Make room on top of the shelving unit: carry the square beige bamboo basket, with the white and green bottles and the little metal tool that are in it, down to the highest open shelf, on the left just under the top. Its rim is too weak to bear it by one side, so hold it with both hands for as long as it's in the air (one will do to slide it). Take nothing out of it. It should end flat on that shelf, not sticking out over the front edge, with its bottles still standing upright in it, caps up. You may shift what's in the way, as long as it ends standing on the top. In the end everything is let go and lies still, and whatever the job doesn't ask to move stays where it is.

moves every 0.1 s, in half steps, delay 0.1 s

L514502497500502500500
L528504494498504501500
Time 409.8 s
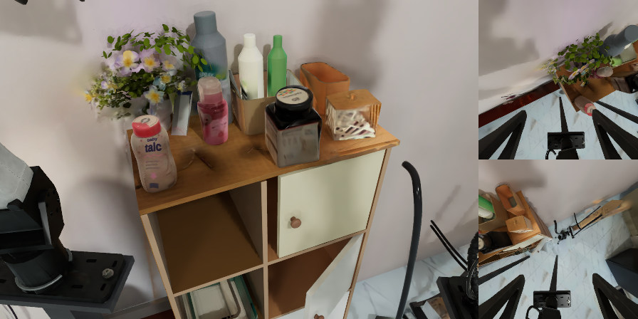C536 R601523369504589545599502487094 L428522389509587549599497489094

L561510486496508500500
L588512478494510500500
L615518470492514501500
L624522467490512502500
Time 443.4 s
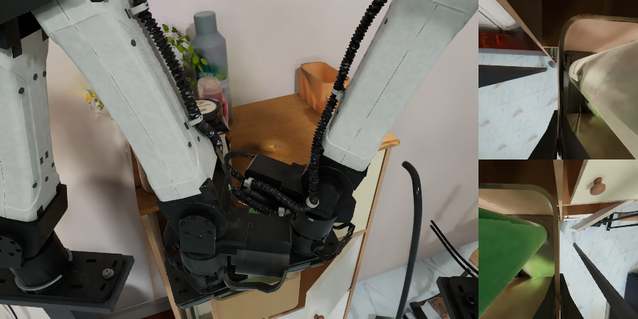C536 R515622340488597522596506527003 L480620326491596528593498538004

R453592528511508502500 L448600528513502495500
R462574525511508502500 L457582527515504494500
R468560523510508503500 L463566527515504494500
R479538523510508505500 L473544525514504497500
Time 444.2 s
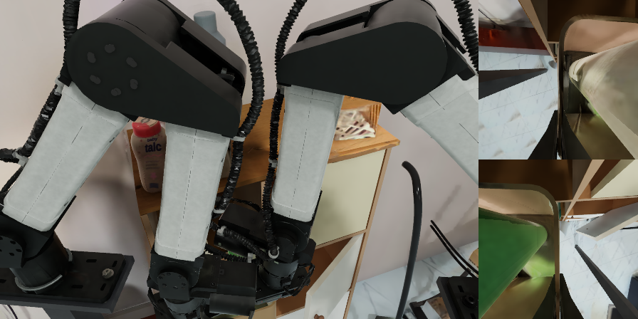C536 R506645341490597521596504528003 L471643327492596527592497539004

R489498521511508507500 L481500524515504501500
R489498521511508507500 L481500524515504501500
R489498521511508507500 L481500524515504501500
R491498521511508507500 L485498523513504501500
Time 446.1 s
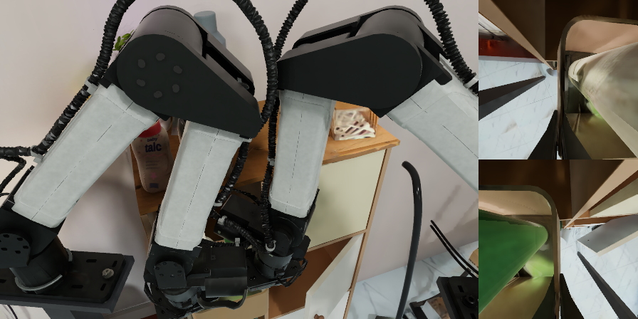C536 R503647351486595528596506526004 L468646337493593535592493538004

R498520539494490502500 L498520529498496494500
R498522535493490503500 L498524524497496493500
R499526522493490503500 L500528513495498493500
R500530513490490502500 L500530504495498493500
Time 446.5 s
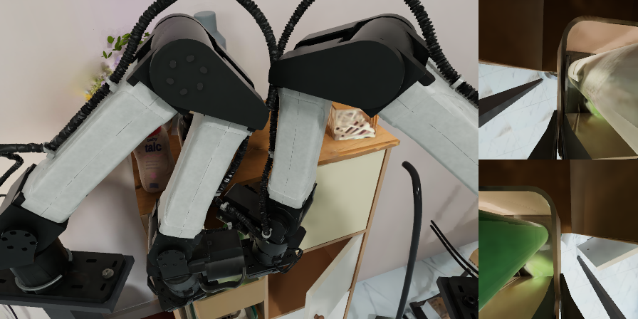C536 R502649358484594529595507529004 L467649344494593537591490540004

R503530501490492502500 L500528496494498496500
R500528496490492502500 L501526491494500496500
R501520491490494502507 L503518490494500496508
R501516491490494502500 L502514489494500496500
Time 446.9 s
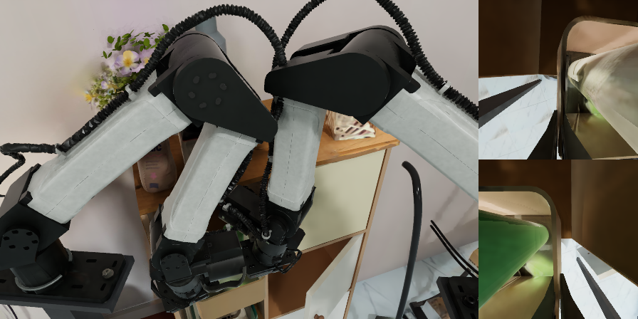C536 R502653360484594529595507530005 L467653345494592538590489541004

R501510491490494502500 L502508489492500496500
R501508491490496502500 L500506489492500496500
R503508490490496502500 L500506487493500498500
R503508490490496502500 L501506487493502498500
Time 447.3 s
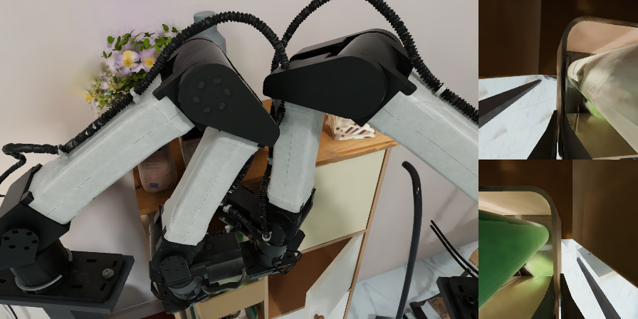C536 R502654361483594529595508531005 L467654345494592538590488542005

R503506490492496501500 L502506489492502496500
R505506490491496499500 L500504489493502498500
R505504490493498498500 L503504490495502498500
R505504492 L506502493
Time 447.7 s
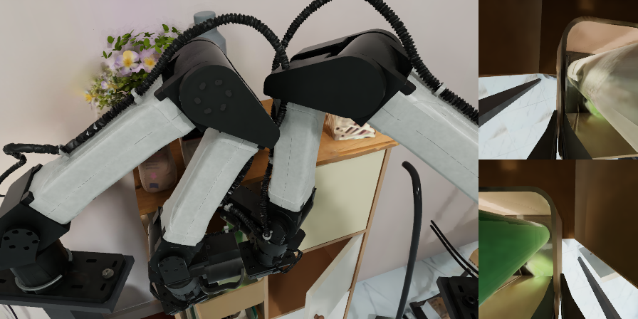C536 R501654360481595527594510532005 L467654345495593537590488542005

R506504493 L502502495
R505502496 L502502495
R505502496 L501500497
R505502496
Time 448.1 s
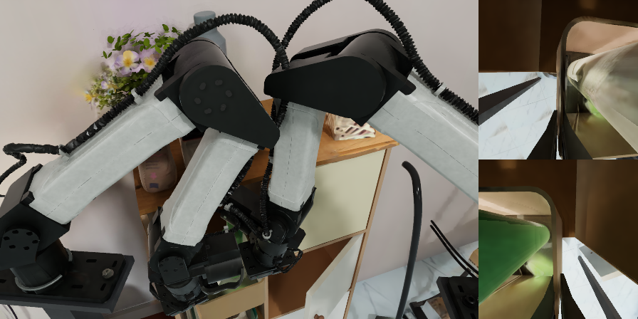C536 R501654360482595525594510532005 L467654344496593536590488542005

R504502499
R504502499
R504502499
R504502499
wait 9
L498502501498500501500
L499504503496500500500
R502502499500500500514 L499504503
R502500499500500500510 L498504501
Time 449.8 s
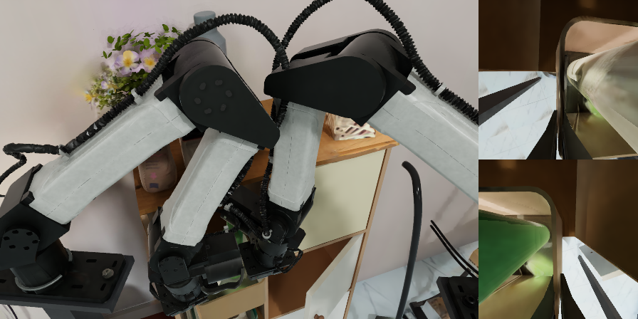C536 R501654360481595524594510532008 L467654344496594535590489541005

R504500499501500497520 L498504501
R510502492500498494513 L494504502499494498500
R515496488501498491508 L494504500499492498500
R522490483501498491500 L493504498498492501500
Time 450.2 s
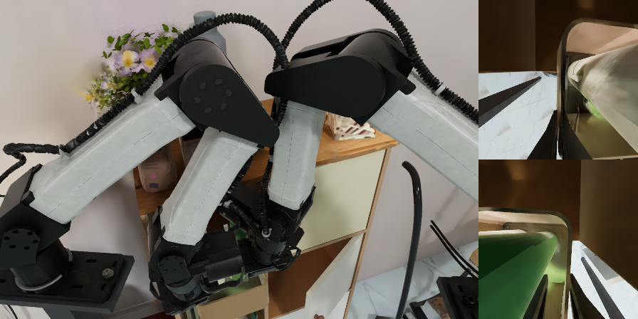C536 R499654361478594525594514531029 L468655344497594535592488538005

R529470470506492493500 L494504500498492501500
R538452458511488494500 L493502498498494501500
R549432441518480497500 L493502498498494501500
R554424437525474499500 L493502498
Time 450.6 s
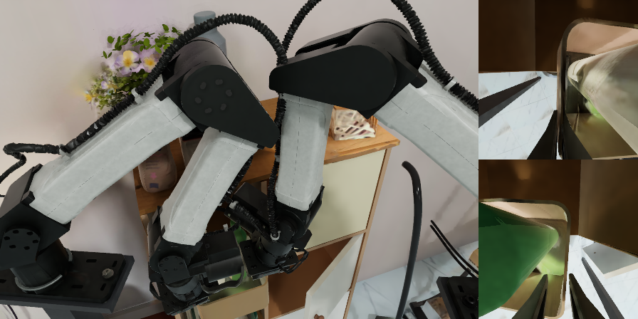C536 R501649357475593526593516534029 L468655344497594535591488539005

R564424436532470501500 L492498496494494507500
R563426440539468501500 L492494495490494512500
R562430455541466502500 L490490495487494516500
R563432468542466504500 L485484495485498518500
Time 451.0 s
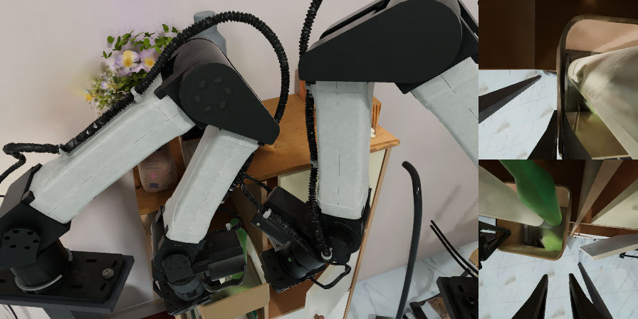C536 R509638345466588532586515549029 L469655344496595532590490541004

R564440493537468503500 L482482498489500517500
R563448509534470500500 L478482499493502515500
R562462535528470496500 L478482508497504514500
R566474550521472492500 L478480517500504513500
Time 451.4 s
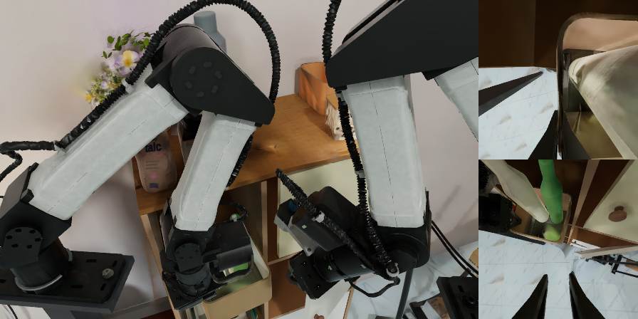C536 R518630342457581539577511562029 L470654345494596527589493545003

R559486550515472488500 L476482528500502513500
R552496536507472485500 L472482534502502512500
R537504514503472484500 L471484536503502514500
R529508498499476485500 L470484535503502514500
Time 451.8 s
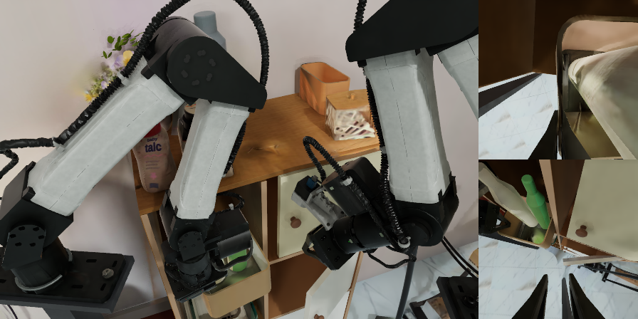C536 R526627354455578544574505567029 L470654349494596526588493548003

R524514485496480484500 L473486529503504514500
R523516475494486485500 L471488526503504514500
R522516473494490485500 L473490519503504514500
R523514476493494488500 L474492512503506514500
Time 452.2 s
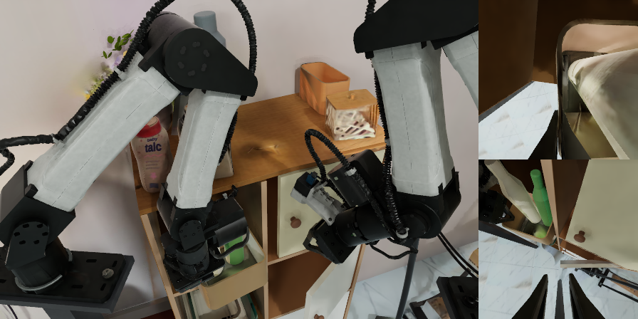C536 R526626356453577542569503572029 L469654353493596526587494549003

R525514476493494488500 L477490506503506514500
R525514476493496488500 L476490505503506514500
R524514478493496488500 L475490503503504514500
R520510484495498491500 L475490503503504514500
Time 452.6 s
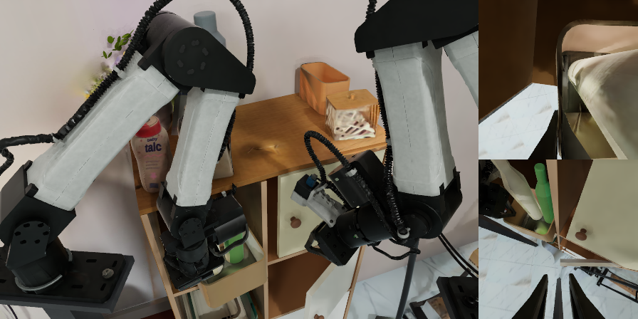C536 R527627354453579540568502574029 L469654354493596526587494549003

R512506491498500494500 L475490503503504514500
R507504495 L478492504503504514500
L479492501502504512500
L485492501503502507500
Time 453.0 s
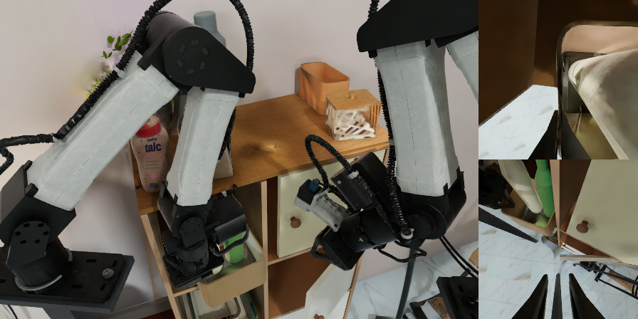C536 R529628352456581538567502574029 L468654354491596526588495548003

L487494500502500506500
L489496498
L490498495
L490500495
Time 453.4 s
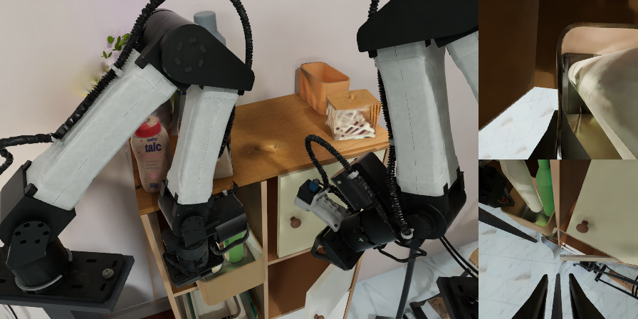C536 R529628352456581538567502574029 L468653355489595528588496547003

L492500495
L496500495
L498502494
L498502494
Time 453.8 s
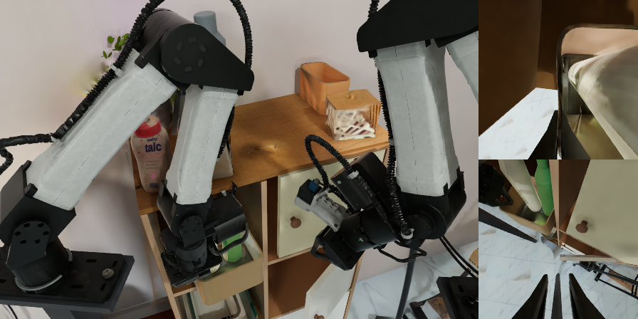C536 R529628353456581538567502574029 L467652355488595529588497547003

L499502496
L499502496
L500502496
L500502496
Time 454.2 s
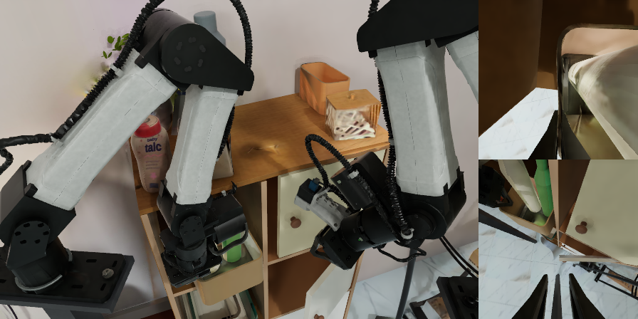C536 R529628353456581539567501574029 L466652355488595529588497547003

L500502496
L500502496
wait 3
L501504497
L501508497499502498500
L501508497499502498514
L501508497499502498510
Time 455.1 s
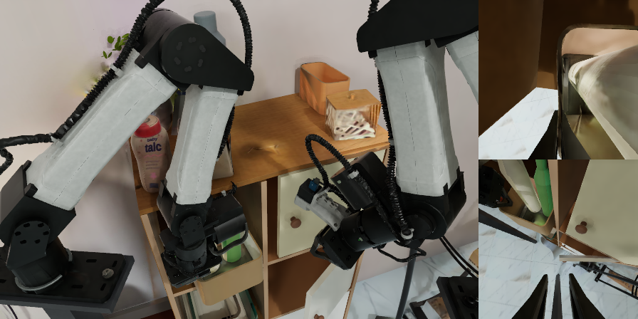C536 R529628353456581539567502574029 L466652355488595528588497548006

L502508499
L504508500
L506508500
L507506502
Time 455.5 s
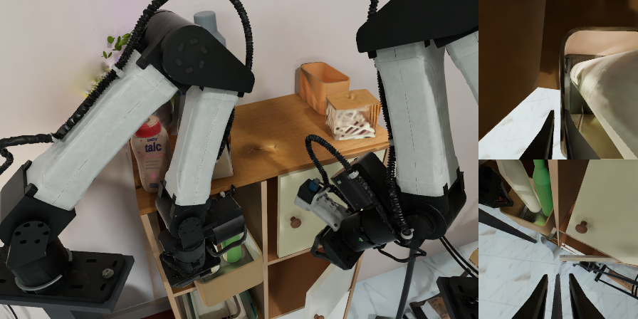C536 R529628353456581539567502574029 L466653355488595528588497548014

L507502502
L507502502501502497507
L507500502499502498507
L504500500499502498505
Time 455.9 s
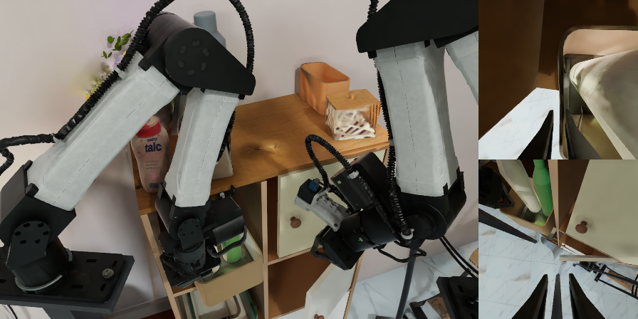C536 R529628353456581539567502574029 L466653355489595529588496548018

hold
hold
hold
L500492496500500500505
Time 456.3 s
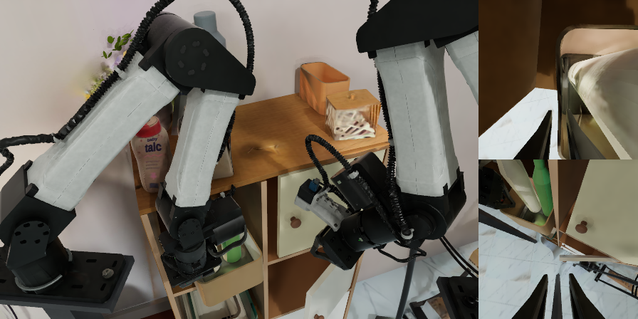C536 R529628353456581539567502574029 L467653355489595529588496547020

L502484493500498500505
L506466481503494501507
L511450472504492500505
L518446461509486501500
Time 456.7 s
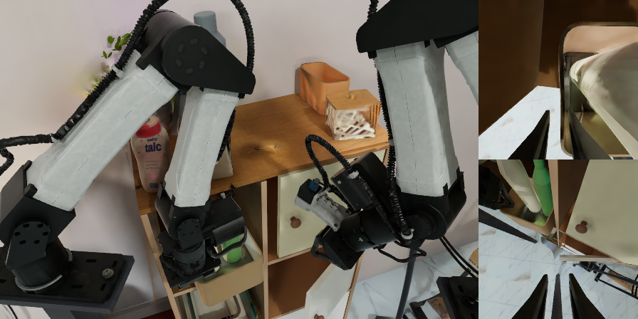C536 R529628353456581539567502574029 L467651353489595528588496547028

L516450456512480504500
R499500498 L513464455517482511500
L514472458521484516500
L528488472525492521510
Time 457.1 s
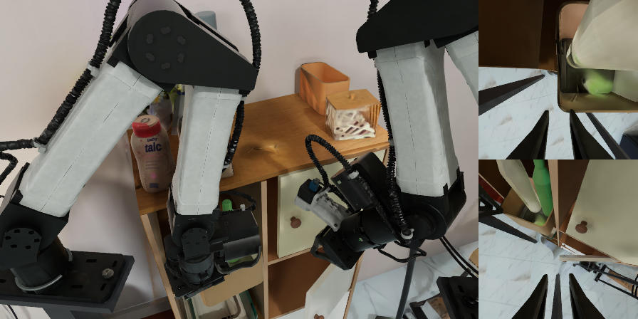C536 R529628353456581539567502574029 L472646344488594531588495547029

L532500482528500524510
R501500497 L523518494528506530515
L507530502531510538510
L500532511529512538512
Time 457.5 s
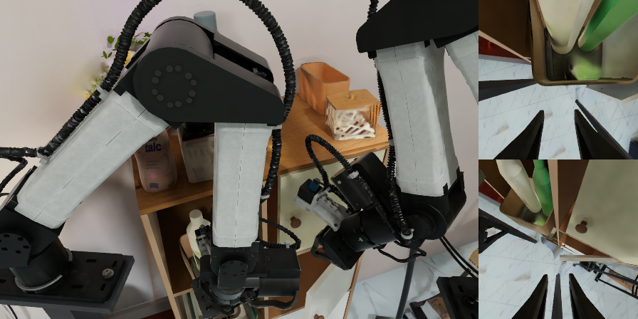C536 R529628353456581539568502574029 L484649339484590541590496542046

L504530516530514536507
L501522519527512533500
L498520522526512531500
L490514529523510528500
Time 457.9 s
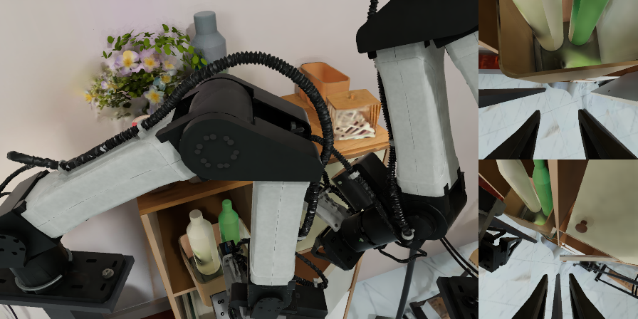C536 R529628353456581539568502574029 L489657340477583551593504536054

L485510533521508527500
L477500536517506522500
L475494537514506516500
L468484546511504511500
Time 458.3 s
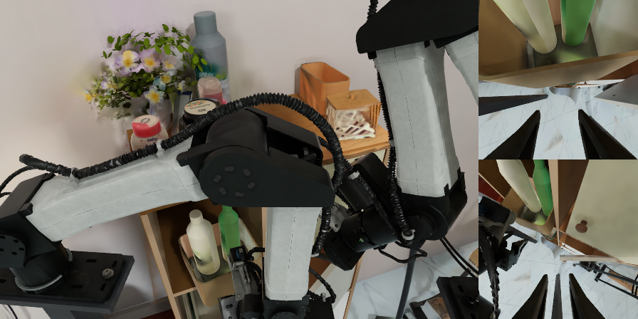C536 R529628352456581539567502574029 L490661342473578556594508533054

L464484552512502508500
L471482549510502505500
L486478544509504501500
L501480538509504497500
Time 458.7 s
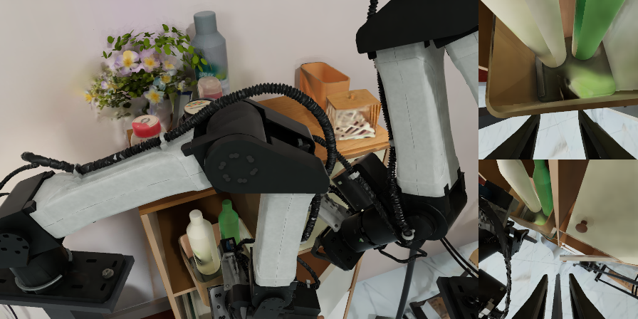C536 R529628352456581539567502574029 L484661347469576557593512534054

L508476538509504495500
L510476539511504494500
L508476540511504496500
L508476544511504496500
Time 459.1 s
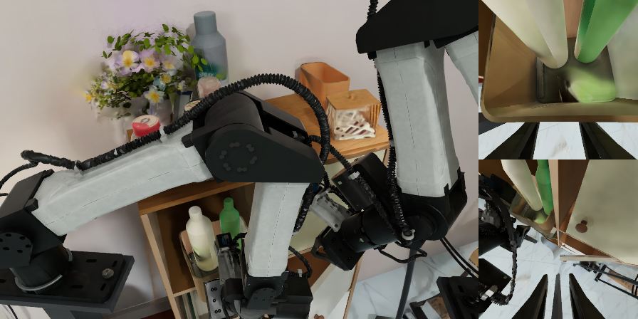C536 R529628352456581539567502574029 L482661351471577557594511533054

L505476547513504495500
R498500501 L503474554513502495500
L500474558515502494500
L498476563515502494500
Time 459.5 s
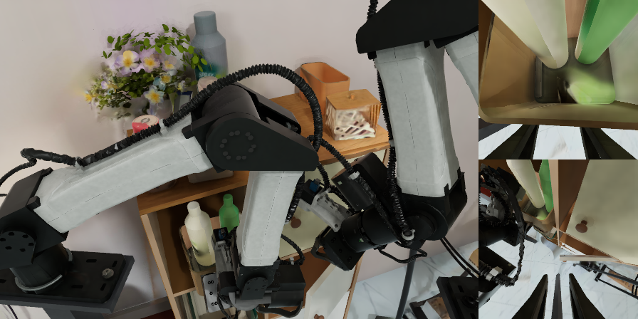C536 R529628352456581539567502574029 L480661355472577557594510533054

L496478563515502494500
L497480561515504494500
L502480557515504494500
L505480547516504496500
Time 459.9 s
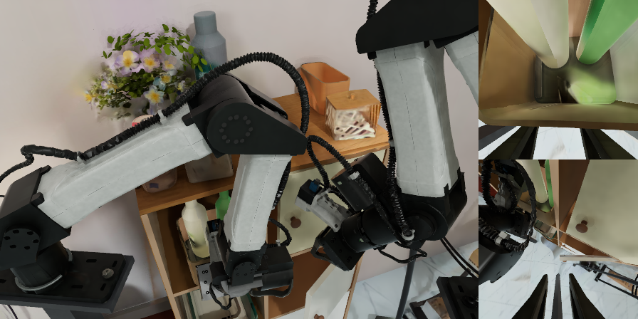C536 R529628352456581539567502574029 L478662361474578557594508533054

L508480540514502497500
L510478533515502499500
L508478527515500499500
L506478523515500499500
